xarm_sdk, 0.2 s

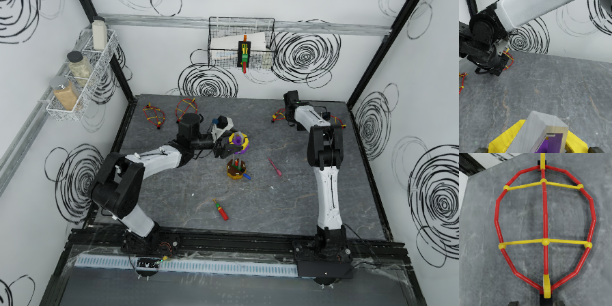R 565 -344 60, 37 -71 -61, -87 -4 -49, 24. L 321 10 229, 25 -95 -18, -97 -26 1, 66. Camera -197 24 930, 55 1 -84, 4 -100 1
right.set_servo_cartesian([565.1, -343.6, 60.3, -141.1, -39.0, -114.4])
right.set_gripper_position(231)
left.set_servo_cartesian([321.3, 10.1, 228.6, 176.9, -79.4, -72.2])
left.set_gripper_position(626)

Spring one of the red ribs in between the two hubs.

right.set_servo_cartesian([568.3, -347.4, 42.1, -142.8, -38.8, -112.0])
right.set_gripper_position(225)
left.set_gripper_position(243)
